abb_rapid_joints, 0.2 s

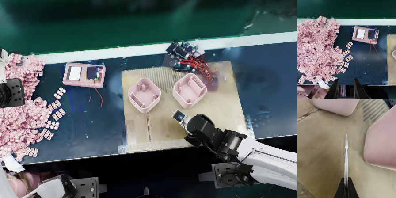R joints 51 64 19 -10 15 -4, 195 -137 36, 55 27 -79, 69 -68 25, 6. L joints 13 78 99 -84 5 11, 277 359 310, 46 2 -89, 1 -100 -2, 26. Camera 1 29 958, 31 -3 -95, -11 -99 0
T_ROB_R: MoveAbsJ [51.4,64.1,18.9,-9.6,15.1,-4.0], vmax, fine, tool0;
T_ROB_R: g_MoveTo 6.2;
T_ROB_L: MoveAbsJ [13.1,77.7,98.7,-84.1,5.1,11.5], vmax, fine, tool0;
T_ROB_L: g_MoveTo 26.2;

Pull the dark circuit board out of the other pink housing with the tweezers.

T_ROB_R: MoveAbsJ [50.7,65.0,15.6,-2.6,12.2,-4.6], vmax, fine, tool0;
T_ROB_R: g_MoveTo 0.0;
T_ROB_L: g_MoveTo 26.5;
